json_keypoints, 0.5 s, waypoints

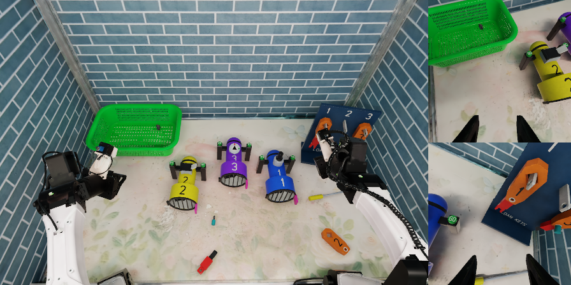R 382 -336 198, 78 -12 -61, 15 -91 38, 56. L 295 340 226, 69 -24 -68, -33 -94 0, 40. Camera -106 45 886, 63 0 -78, -1 -100 0
{"right": {"points": [288.0, -320.7, 271.5, 376.2, -301.1, 183.9, 387.7, -370.3, 212.9]}, "left": {"points": [212.1, 369.3, 308.0, 285.3, 312.0, 226.4, 305.2, 368.8, 226.5]}}

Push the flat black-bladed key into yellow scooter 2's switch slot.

{"right": {"points": [268.5, -171.2, 298.3, 303.3, -164.9, 177.5, 349.8, -213.7, 212.1]}, "left": {"points": [212.3, 369.3, 308.2, 285.5, 311.8, 226.6, 305.4, 368.8, 226.7]}}
